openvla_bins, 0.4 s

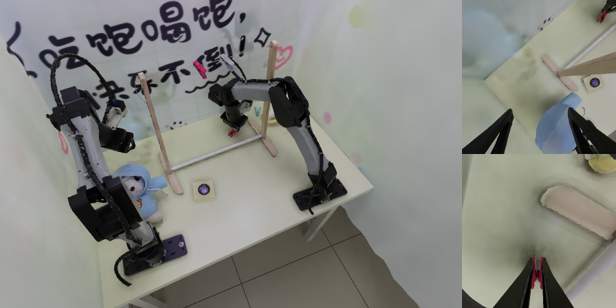R 23 -113 1134, 13 46 88, 79 50 -37, 16. L -349 -34 812, 9 19 98, 97 22 -13, 79. Camera 878, 0 -58 -81

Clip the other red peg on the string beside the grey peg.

126 128 125 130 126 125 27 128 128 128 128 128 128 219
